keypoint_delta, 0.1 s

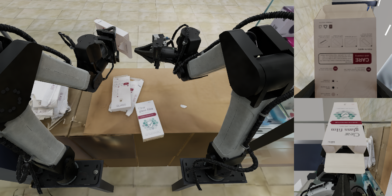R -28 346 465, -98 -1 19, -2 100 -2, 0. L -125 349 540, 24 2 97, 1 -100 2, 82. Camera 555, 1 82 58, 100 -2 0

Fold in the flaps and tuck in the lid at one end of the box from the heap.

R494501498500498497500507497 L495499501499504501499495501
